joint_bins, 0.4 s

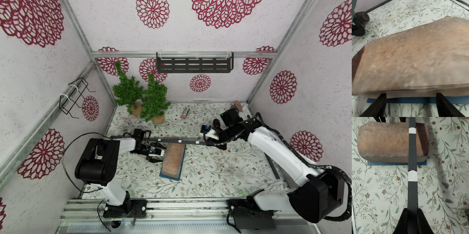R joints 21 84 70 -58 -27 -49, 267 -115 183, 12 53 -84, 97 -23 0, 14. L joints -6 102 44 -23 59 100, 262 133 55, -2 -86 -51, -93 21 -31, 70. Camera -56 59 795, 63 0 -77, -1 -100 0

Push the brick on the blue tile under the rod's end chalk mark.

128 128 128 128 128 128 0 117 125 122 148 127 107 190
